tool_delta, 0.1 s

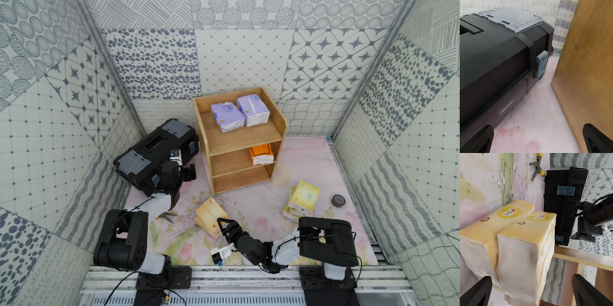R -29 817 287, -67 31 68, -24 -95 20, 79. L -217 747 545, 2 43 90, 100 -8 1, 91. Camera 900, 0 77 64, 100 0 0

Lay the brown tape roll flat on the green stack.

R501518502510501502501 L500500500500500500500
